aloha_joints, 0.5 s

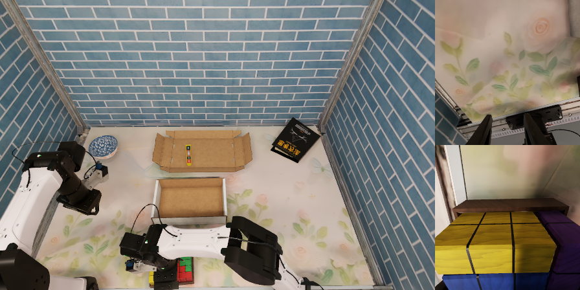R joints 77 120 91 -61 1 -18, 91 79 34, 0 -1 -100, 100 7 0, 90. L joints 4 81 76 -85 0 23, 229 320 170, 1 0 -100, -33 -95 0, 36. Camera -119 -62 895, 64 -1 -77, -1 -100 0
[0.064, 1.414, 1.332, -1.480, 0.001, 0.399, 0.39, 1.343, 2.103, 1.591, -1.071, 0.015, -0.308, 0.99]

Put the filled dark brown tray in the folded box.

[0.064, 1.414, 1.332, -1.480, 0.000, 0.399, 0.39, 1.336, 2.112, 1.556, -1.029, 0.009, -0.314, 1.00]
